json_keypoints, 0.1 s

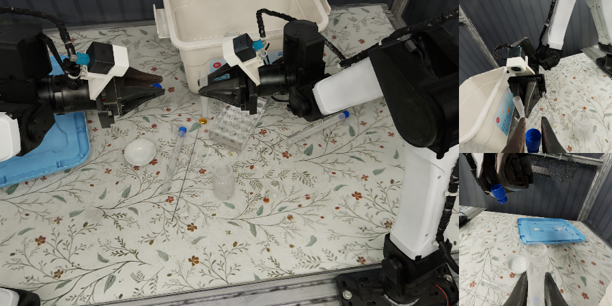R 361 -21 166, 6 100 -6, 99 -5 14, 13. L 303 62 242, 11 -99 -13, -94 -6 -33, 14. Camera -141 8 711, 54 -8 -84, -14 -99 0
{"right": {"points": [354.0, -140.8, 173.5, 344.1, -20.4, 164.1, 377.0, -21.9, 168.8]}, "left": {"points": [290.2, 180.5, 257.8, 287.4, 61.2, 236.6, 319.5, 63.3, 247.9]}}

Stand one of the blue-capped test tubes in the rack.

{"right": {"points": [370.4, -176.2, 186.1, 395.4, -58.7, 178.3, 414.6, -64.4, 178.6]}, "left": {"points": [305.5, 193.4, 226.4, 317.2, 83.5, 178.4, 335.9, 84.4, 185.2]}}
